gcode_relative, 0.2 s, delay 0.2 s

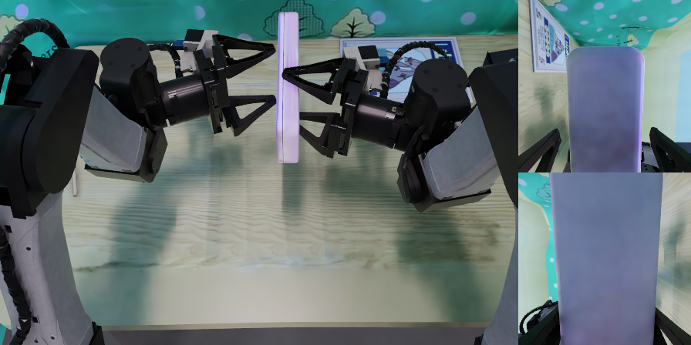R 356 -6 154, 33 94 1, -1 1 -100, 82. L 394 28 153, 34 -94 -1, 1 0 100, 93. Camera -109 -3 690, 55 6 -84, 3 -100 -4

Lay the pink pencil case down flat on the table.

T1 G91 G1 X0.0 Y0.0 Z0.0 A0.0 B0.0 C0.0 S71.8
T2 G91 G1 X-0.7 Y-6.1 Z-0.3
